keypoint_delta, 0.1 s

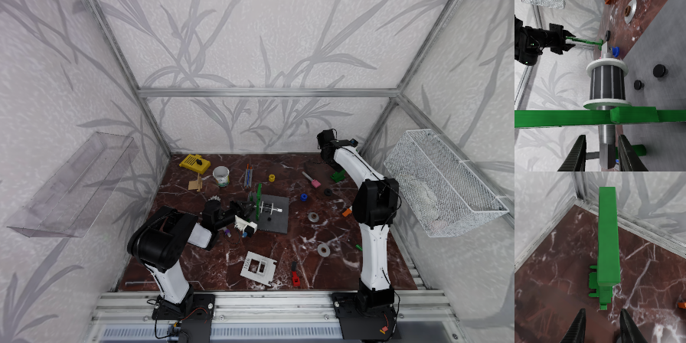R 398 659 593, 60 71 37, 52 0 -86, 33. L -21 700 385, 83 20 52, -8 97 -25, 30. Camera 800, 0 77 64, 100 0 0

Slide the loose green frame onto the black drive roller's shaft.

R500500500502500496498500504 L506505507499501499500510498
